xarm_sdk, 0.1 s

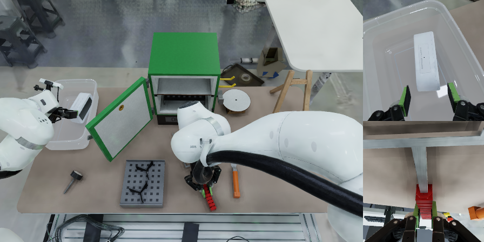R 256 -82 20, -54 -20 -82, 35 -94 0, 21. L 558 477 102, 61 -12 -79, -22 -98 -2, 65. Camera 1 -1 867, 56 1 -83, 1 -100 -1
right.set_servo_cartesian([255.8, -81.5, 20.1, 179.8, 35.4, 20.4])
right.set_gripper_position(208)
left.set_servo_cartesian([558.0, 477.3, 101.7, -178.4, -38.2, -13.6])
left.set_gripper_position(640)

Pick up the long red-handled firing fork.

right.set_servo_cartesian([256.0, -81.1, 20.5, 179.8, 35.4, 20.5])
right.set_gripper_position(39)
left.set_servo_cartesian([558.1, 477.4, 101.8, -178.4, -38.1, -13.6])
left.set_gripper_position(641)
